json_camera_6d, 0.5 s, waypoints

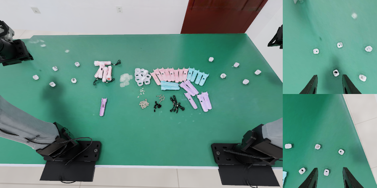R 559 -203 523, 17 7 98, 95 27 -18, 43. L -487 -147 530, -20 5 98, 92 -33 20, 43. Camera 522, -2 -53 -85
{"right": {"position": [0.559, -0.203, 0.523], "rotation": [0.275, -0.961, 0.026, 0.947, 0.266, -0.181], "gripper": 0.043}, "left": {"position": [-0.487, -0.147, 0.530], "rotation": [-0.331, -0.944, -0.022, 0.923, -0.328, 0.199], "gripper": 0.043}}

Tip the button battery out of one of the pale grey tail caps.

{"right": {"position": [0.559, -0.202, 0.523], "rotation": [0.274, -0.961, 0.026, 0.947, 0.265, -0.182], "gripper": 0.043}, "left": {"position": [-0.374, -0.084, 0.567], "rotation": [-0.013, -0.925, -0.379, 1.000, -0.007, -0.017], "gripper": 0.043}}
